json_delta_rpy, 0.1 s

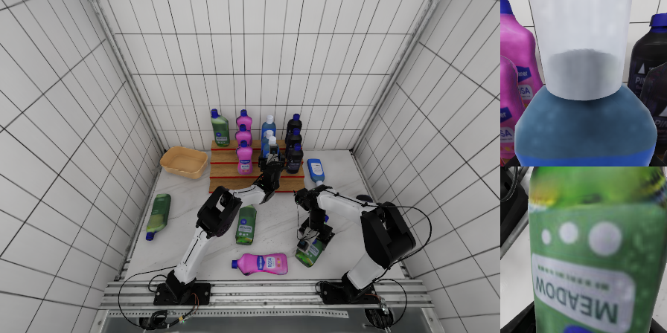R 171 -210 61, -35 -11 -93, 62 71 -32, 73. L 545 -45 194, 100 0 -1, 0 -100 0, 72. Camera -120 54 889, 64 0 -76, 0 -100 -1

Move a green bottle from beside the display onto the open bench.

{"right": {"rotation": {"roll": 0.0, "pitch": 0.0, "yaw": -0.3}, "grip": 0.65}, "left": {"grip": 0.62}}
